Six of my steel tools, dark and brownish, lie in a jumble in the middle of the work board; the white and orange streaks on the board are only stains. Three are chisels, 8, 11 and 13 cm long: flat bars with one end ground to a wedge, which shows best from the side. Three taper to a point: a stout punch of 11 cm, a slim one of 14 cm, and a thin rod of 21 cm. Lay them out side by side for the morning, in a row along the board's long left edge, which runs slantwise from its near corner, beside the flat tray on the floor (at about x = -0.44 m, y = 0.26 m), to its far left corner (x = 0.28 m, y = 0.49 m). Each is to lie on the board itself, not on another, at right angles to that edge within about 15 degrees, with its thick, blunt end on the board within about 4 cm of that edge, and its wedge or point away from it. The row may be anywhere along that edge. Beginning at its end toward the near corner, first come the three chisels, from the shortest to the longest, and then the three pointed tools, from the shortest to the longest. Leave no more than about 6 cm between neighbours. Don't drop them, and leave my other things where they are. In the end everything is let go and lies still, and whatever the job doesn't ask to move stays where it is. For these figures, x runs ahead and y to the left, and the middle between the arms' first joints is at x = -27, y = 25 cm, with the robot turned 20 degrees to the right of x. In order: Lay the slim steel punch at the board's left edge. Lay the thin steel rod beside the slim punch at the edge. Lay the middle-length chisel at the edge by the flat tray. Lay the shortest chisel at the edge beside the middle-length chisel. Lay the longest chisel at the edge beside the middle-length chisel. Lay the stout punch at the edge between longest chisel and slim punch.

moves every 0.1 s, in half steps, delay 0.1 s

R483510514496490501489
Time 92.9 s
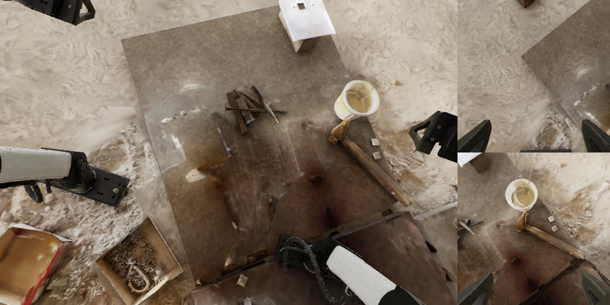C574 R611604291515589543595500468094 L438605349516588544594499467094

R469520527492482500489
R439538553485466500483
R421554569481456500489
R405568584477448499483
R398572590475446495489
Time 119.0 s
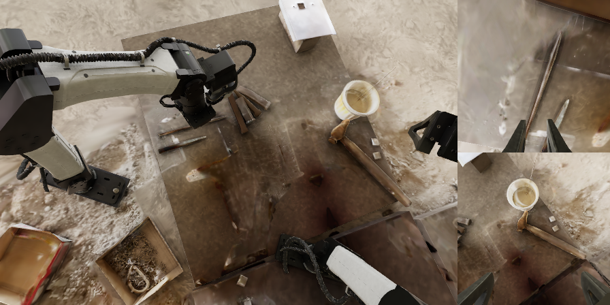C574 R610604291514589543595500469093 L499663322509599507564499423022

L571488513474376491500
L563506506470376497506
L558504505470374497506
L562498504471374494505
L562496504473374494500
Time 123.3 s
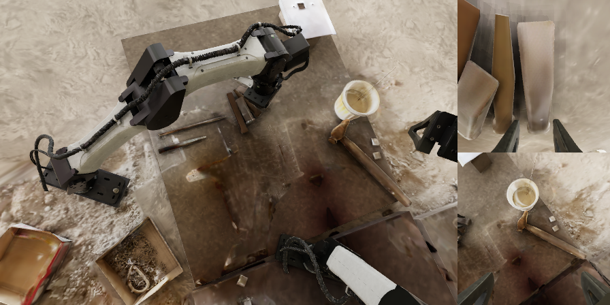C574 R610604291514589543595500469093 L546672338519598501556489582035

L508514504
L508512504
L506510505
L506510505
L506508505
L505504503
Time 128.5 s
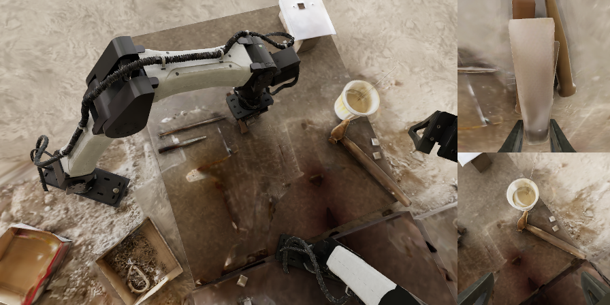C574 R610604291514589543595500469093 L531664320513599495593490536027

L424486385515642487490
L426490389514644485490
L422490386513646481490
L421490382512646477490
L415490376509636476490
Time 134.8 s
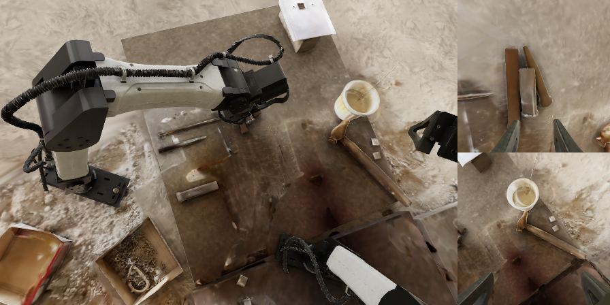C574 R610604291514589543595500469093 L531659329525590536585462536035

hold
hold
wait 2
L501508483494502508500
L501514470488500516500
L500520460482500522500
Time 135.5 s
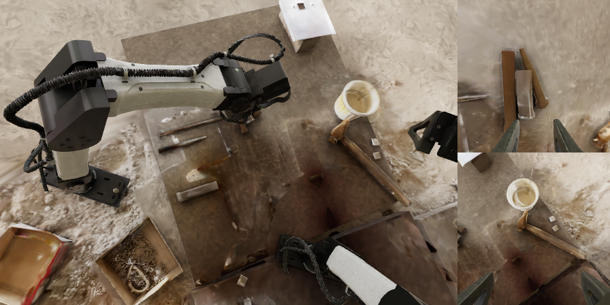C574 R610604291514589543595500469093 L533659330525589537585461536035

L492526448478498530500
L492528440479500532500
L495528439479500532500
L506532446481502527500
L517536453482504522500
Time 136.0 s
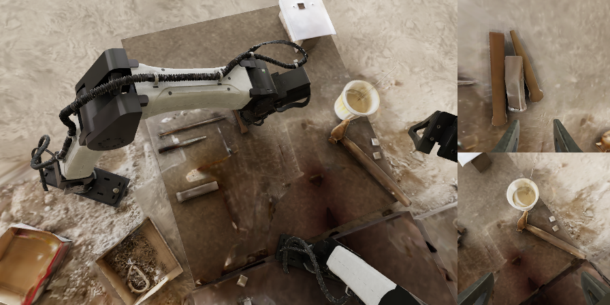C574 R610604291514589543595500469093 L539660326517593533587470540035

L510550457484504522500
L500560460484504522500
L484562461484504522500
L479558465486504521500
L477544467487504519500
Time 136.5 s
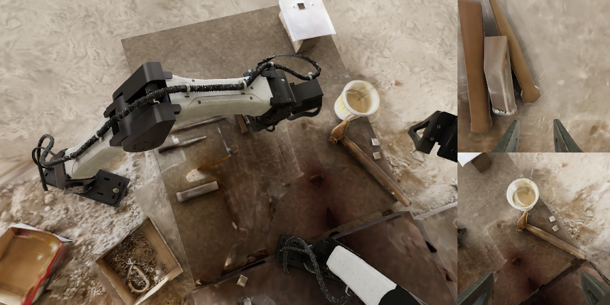C574 R610604291514589543595500469093 L545669325511595529588477541035

L480536469488504516500
L472528465488504516500
L465526461487506519500
L455526456488506521500
L447526452486506523500
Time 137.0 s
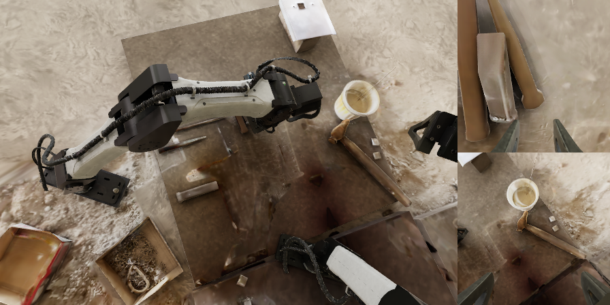C574 R610604291514589543595500469093 L545671325509595529589479541035

L442526449486506523500
L441520451486506523500
L443516453486506521500
L443516453486506523500
L443516453484506524500
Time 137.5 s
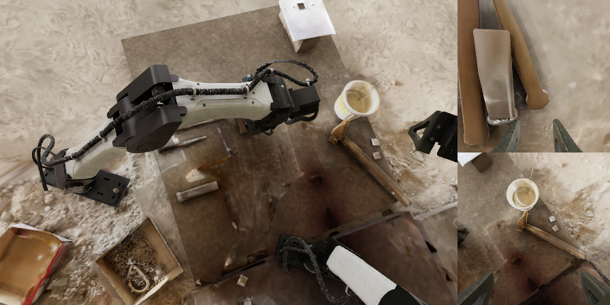C574 R610604291514589543595500469093 L544673324509595529589479541035

L443516453484506524500
L443516453484506524500
L443518453484506524500
L446518456486504523500
L451518465486504523500
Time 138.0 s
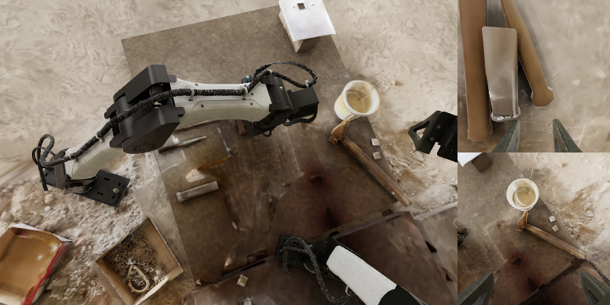C574 R610604291514589543595500469093 L542673321507596527590482540034

L472504486493502513500
L497492503
L504490511
L506490513
L508490512
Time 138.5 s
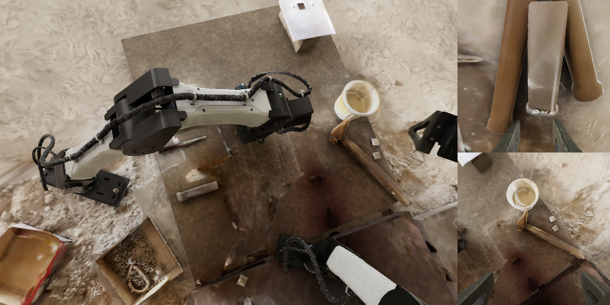C574 R610604291514589543595500469093 L536676316498598521592493539034

L509490508
L511490507
L511490507
L508492506
L506496505
L504498505
L504498505
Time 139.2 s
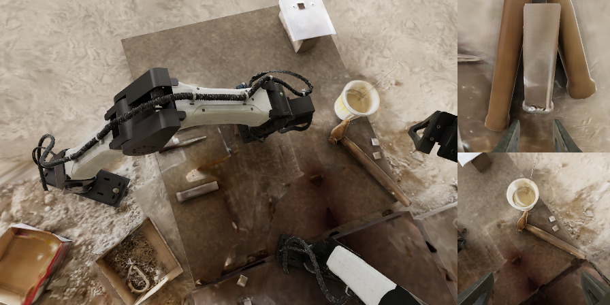C574 R610604291514589543595500469093 L537675317499598522592492539034

L503498503
L503498503
L504498505
L503498503
L503498503
L503498503
L503498503
L503498501
hold
L500498508
L498498513500502500500
L494498521
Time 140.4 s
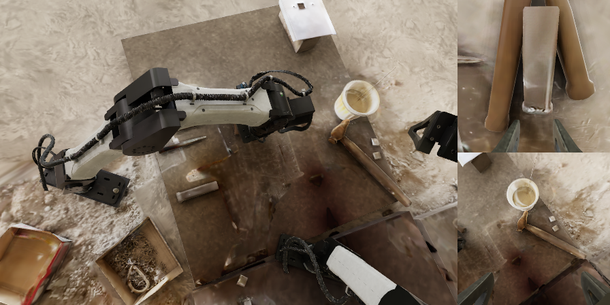C574 R610604291514589543595500469093 L537675317499597522592492539034

L490498528501504502500
L487498531
L487498531501502502500
L487498527
L490498522500498500500
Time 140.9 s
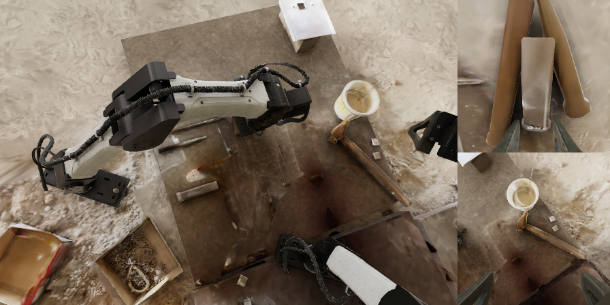C574 R610604291514589543595500469093 L535675322498597523592493538034

L494498514
L496498508
L497498505
L497498503
L497498503
L497498503
L497498503
L497498503
hold
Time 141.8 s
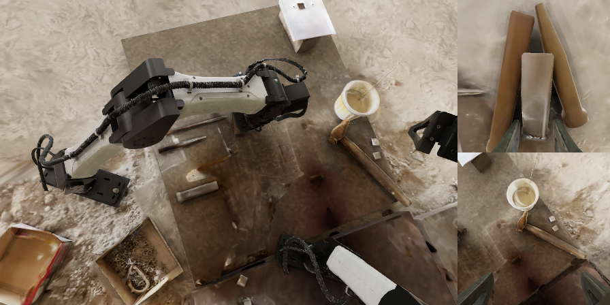C574 R610604291514589543595500469093 L534675324498597523592493539034

hold
hold
hold
hold
L497502499
L497504499
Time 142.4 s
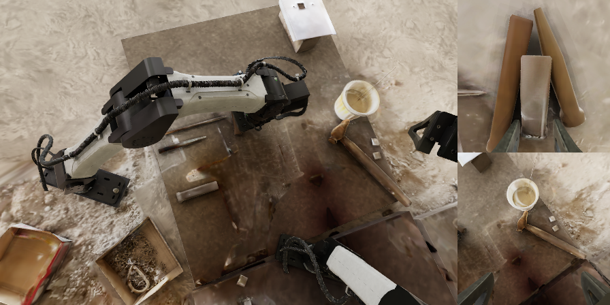C574 R610604291514589543595500469093 L534674324499597523592492539034

L497504499
L497504499
hold
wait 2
L499502498499500503465
L499502498499500503465
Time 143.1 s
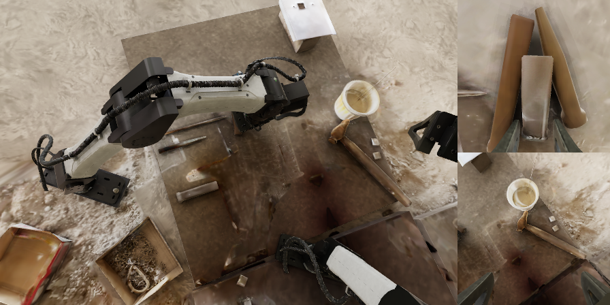C574 R610604291514589543595500469093 L534674324499597523592492539031

L499502498499500503472
L499500498499500503472
L499500498498500501472
L499488498499500498490
L500478500501500496490
L500454500503500491490
L500432500504500486490
L500420500505500484490
L502420499505500484490
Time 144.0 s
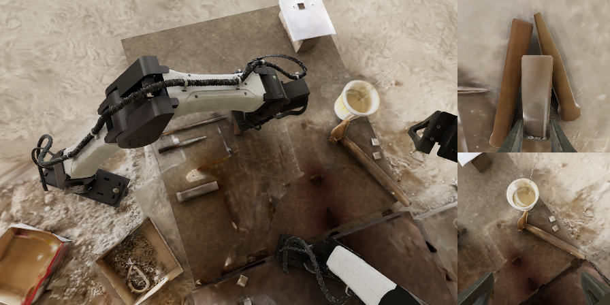C574 R610604291514589543595500469093 L534670324501597524591489539028

L497448499503500491490
L495474497
L492490496
L495492497
L497492499
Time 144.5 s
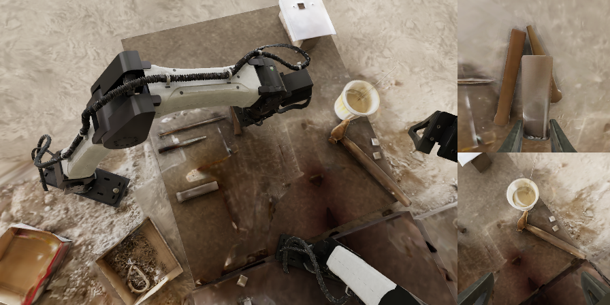C574 R610604291514589543595500469093 L535663325506597525591484539028

L497492499
L497492499
L497492499
L500490500
L502492499
L500496500
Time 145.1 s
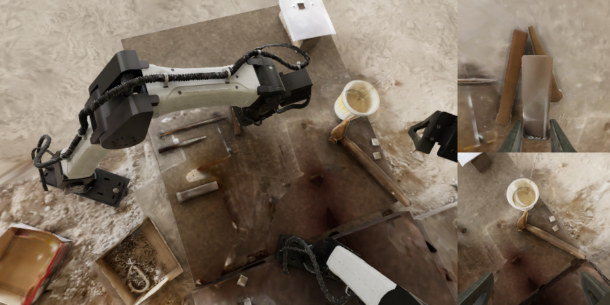C574 R610604291514589543595500469093 L534662324506596525591484539028

hold
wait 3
L494500481499512503490
L486500462497524505490
L479498431495550506490
L479494406493574504490
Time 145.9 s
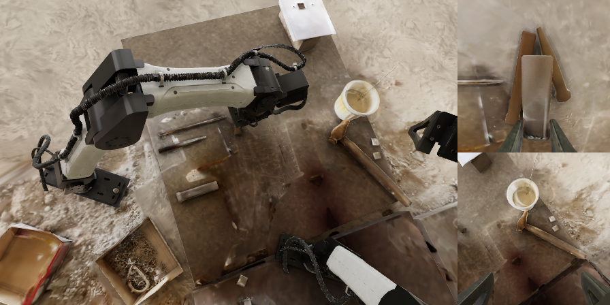C574 R610604291514589543595500469093 L530663323504597524593487534028

L473492372490596503490
L471490354490608501490
L461492349491616497490
L457494348492620494490
L450498348493620490490
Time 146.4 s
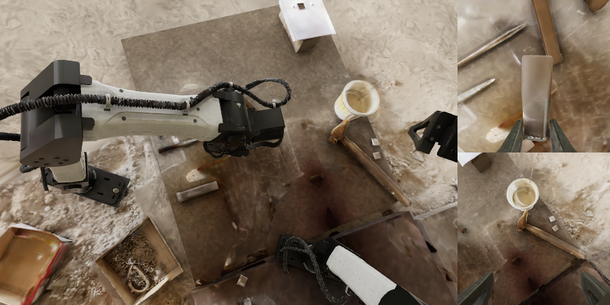C574 R610604291514589543595500469093 L516661298507599515597496477028

L452498347492620488490
L451498350491614486490
L449498350493608483490
L449520363492588494490
L450538375495570504490
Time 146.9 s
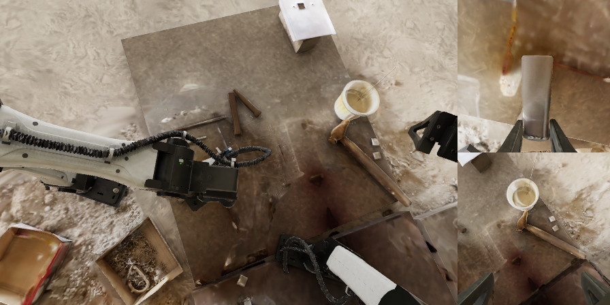C574 R610604291514589543595500469093 L498659270515599503558493419028

L475568414497544518490
L493586445500526527490
L509584470501512525490
L514570479500506521490
L523536478496504508490
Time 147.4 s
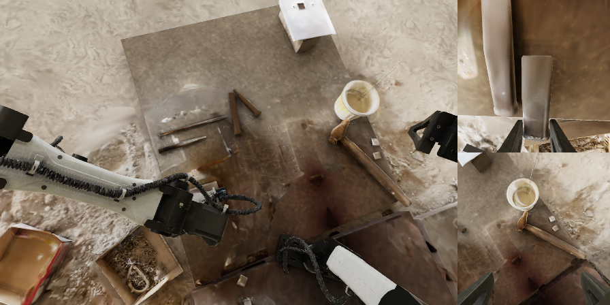C574 R610604291514589543595500469093 L490671259501600503536503407028

L527518479494502500490
L525512480493502498490
L525510480493502498490
L523510478493502498490
L523510478493502498490
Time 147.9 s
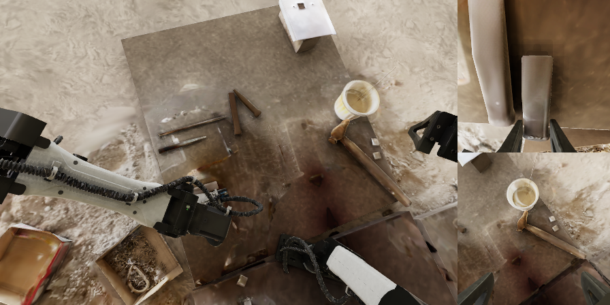C574 R610604291514589543595500469093 L490673259499600503536503407028

L517510482
L510508486
L504504492
L503500495
hold
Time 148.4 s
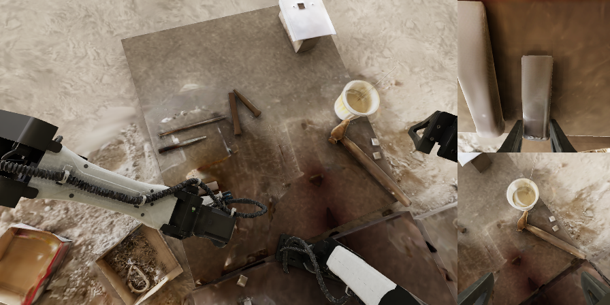C574 R610604291514589543595500469093 L493674257500600501536501407028

hold
hold
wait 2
L498500501501500502514
L496502501501500502514
L498500501501500502512
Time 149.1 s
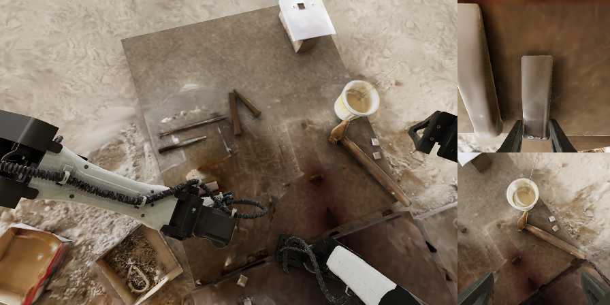C574 R610604291514589543595500469093 L494674257501600501536500407034

L494502502
L494502502
L494504502
L494480502498500494500
L494458502495498485500
L496422522492478475500
L496392541487458466500
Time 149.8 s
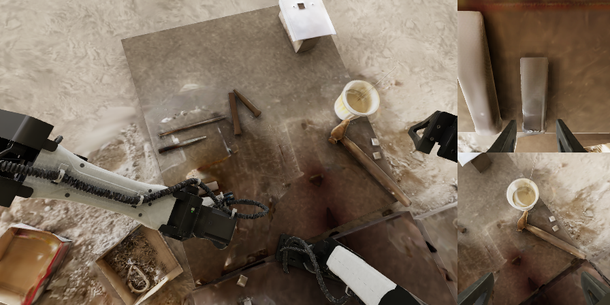C574 R610604291514589543595500469093 L495671256505600499536498407041

L512418591492426482500
L523460635494398502500
L537498658494386521500
L547506657493384523500
L552504652493390519500
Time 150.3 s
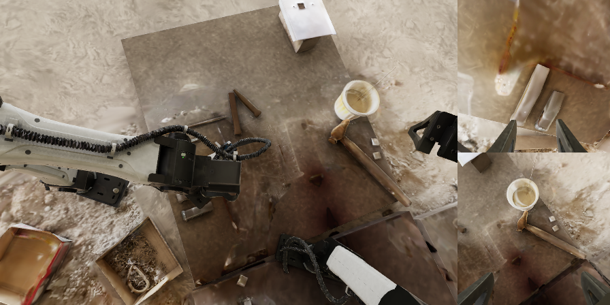C574 R610604291514589543595500469093 L503659276515599500575489435041

L551502650492394515500
L553500649494404508500
L554502651495410506500
L548504640496428501500
L545504631497442499500
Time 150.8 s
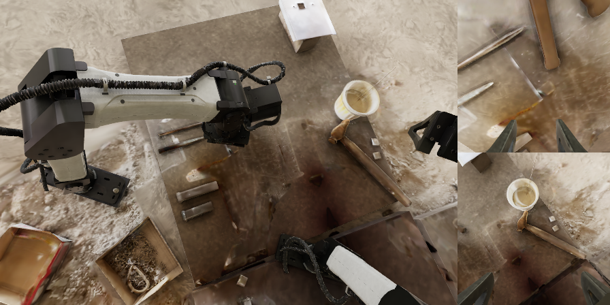C574 R610604291514589543595500469093 L520660307511599504599490490041

L527504599499458498500
L515504575500470500500
L498504540499480503500
L490504522497486505500
L483506512497490505500
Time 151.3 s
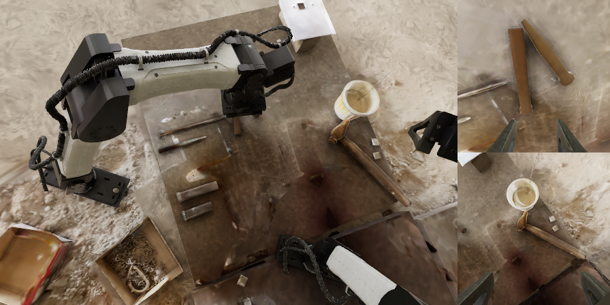C574 R610604291514589543595500469093 L528660323514599507599485509041

L483504512497490505500
L485506511497490505500
L485506511497490505500
L486504509499492504500
L490504507499494504500
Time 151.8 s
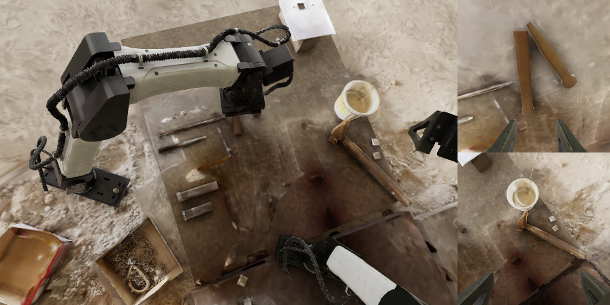C574 R610604291514589543595500469093 L527660324513599506598487512041

L495502504
hold
hold
hold
hold
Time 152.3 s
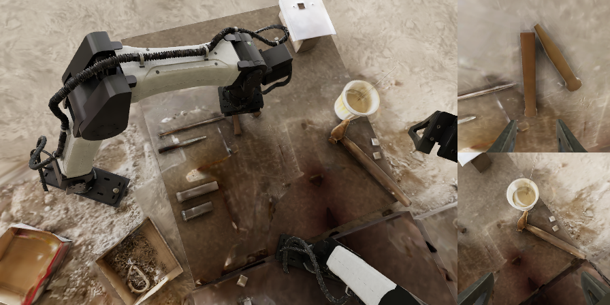C574 R610604291514589543595500469093 L526660324511599506598488514041

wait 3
L499516503499500504492
L497534503498500507492
L497554503495500512500
L496566501494500514500
L499562503495500512500
L501552502497500509500
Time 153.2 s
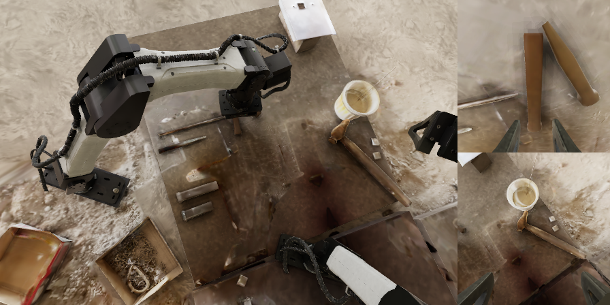C574 R610604291514589543595500469093 L525669325504600503599496515033

L503532503497500505500
L506522505
L506510505
L505506503
L507504502
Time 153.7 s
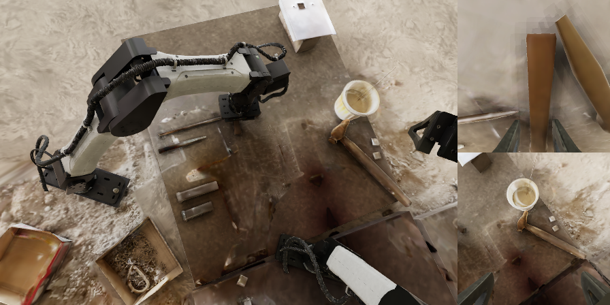C574 R610604291514589543595500469093 L525675325499600501599500515033

L506504500
L506504500
L506504500
L507504502
L506504500
L504504501
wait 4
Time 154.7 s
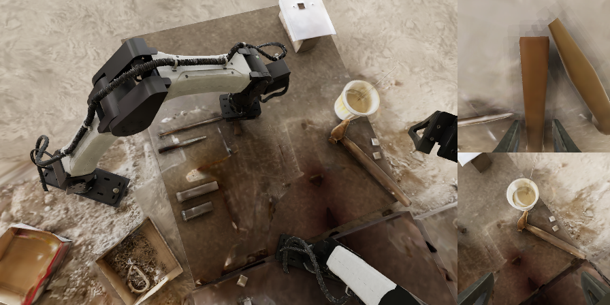C574 R610604291514589543595500469093 L526675325501600501599499515033

L497502497
L497502497
L497502497
L497502497
L497502497
L497502499
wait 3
L499500498501500502466
L499500498501500502466
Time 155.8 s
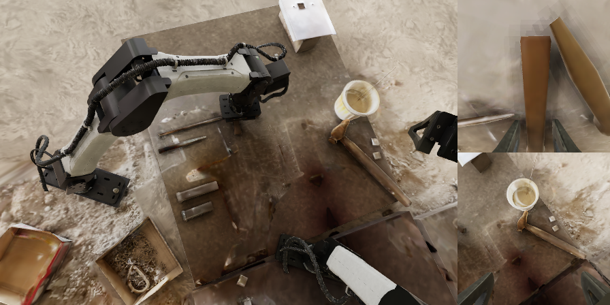C574 R610604291514589543595500469093 L526676325501600501599499515027

L499500498501500502480
L498500501501500502480
L498500501501500502480
L498488501502500499490
L498476501503500497490
L499454503504500492490
L499430503507500487490
L501416502510500484490
L502404499510500480490
L504410501509500482490
L503426503508500485490
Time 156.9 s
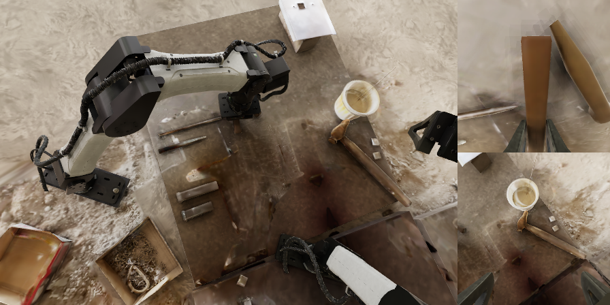C574 R610604291514589543595500469093 L525671325503600503599497515020

L503444501505500490490
L501452502505500490490
L501452502505500490490
L501452502505500490490
L503454501505500490490
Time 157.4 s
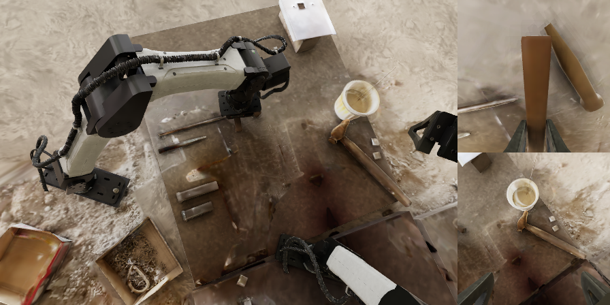C574 R610604291514589543595500469093 L525669325505600504599494515020

L503464501504500492490
L498482501
hold
L497506499
L499506498
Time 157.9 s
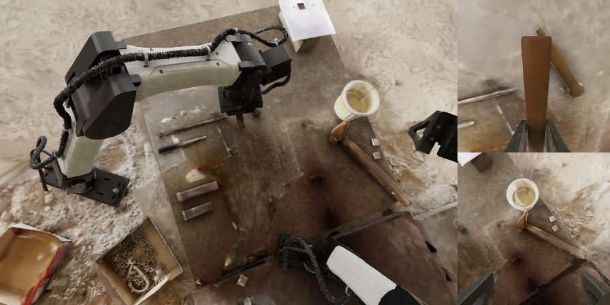C574 R610604291514589543595500469093 L526663325510599506598489515020

L500506500
L500506500
L500506500
L500504500
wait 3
L496502487503518501490
L488500474506536500490
L476494451514578498490
L481476433524614488490
L478462408529638480490
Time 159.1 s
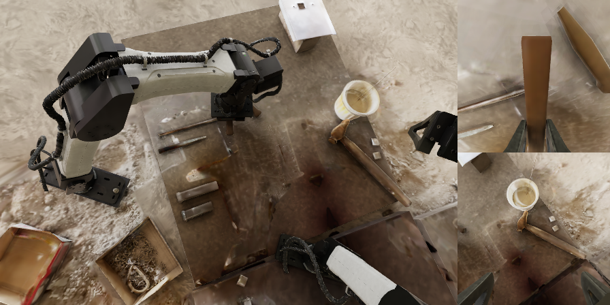C574 R610604291514589543595500469093 L518667320504600504600496496020

L470460396530648476490
L453470385532646475490
L441478380530640476490
L436500384522612483490
L436518388512586490490
